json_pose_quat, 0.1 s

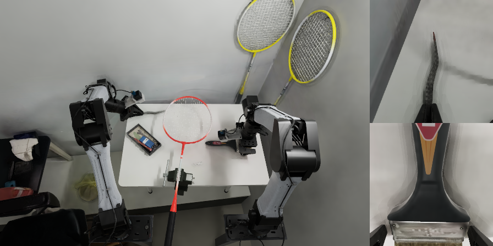R 324 -235 16, 0 0 -100, 100 -4 0, 94. L 484 212 17, 16 -74 -65, -98 -21 -1, 8. Camera -98 39 859, 53 -3 -85, -2 -100 3
{"right": {"position": [0.324, -0.235, 0.016], "rotation": [0.000, 0.722, 0.692, -0.001], "gripper": 0.094}, "left": {"position": [0.484, 0.212, 0.017], "rotation": [0.261, 0.705, -0.573, 0.326], "gripper": 0.008}}

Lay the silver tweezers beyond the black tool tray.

{"left": {"rotation": [0.262, 0.704, -0.573, 0.327], "gripper": 0.007}}
